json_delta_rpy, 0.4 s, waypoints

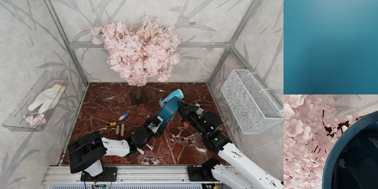R 290 -142 314, 87 49 -3, -19 27 -94, 4. L 245 -49 204, 74 -67 -4, -67 -73 -16, 66. Camera -117 60 889, 63 0 -77, 0 -100 0

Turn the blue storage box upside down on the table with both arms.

{"right": {"position": {"x": -6.3, "y": -1.6, "z": -3.6}, "rotation": {"roll": 3.3, "pitch": -4.4, "yaw": 1.6}, "grip": 0.00}, "left": {"position": {"x": -0.4, "y": 1.9, "z": 0.7}, "rotation": {"roll": 3.3, "pitch": -5.1, "yaw": -0.2}, "grip": 0.27}}
